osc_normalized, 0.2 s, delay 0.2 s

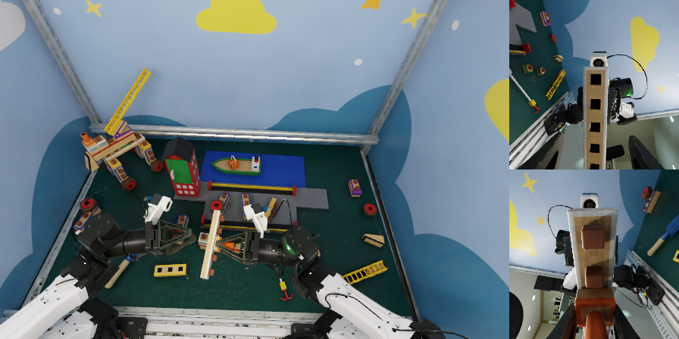R 151 -11 269, 7 100 2, 22 0 -98, 30. L 171 70 277, 18 -98 0, -21 -4 98, 62. Camera -115 -76 901, 62 -1 -78, 3 -100 3

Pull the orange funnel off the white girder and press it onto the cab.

[0.000, 0.000, 0.000, 0.000, 0.000, 0.000, 1.00, 0.013, -0.067, -0.019, 0.009, 0.008, -0.006, -0.34]
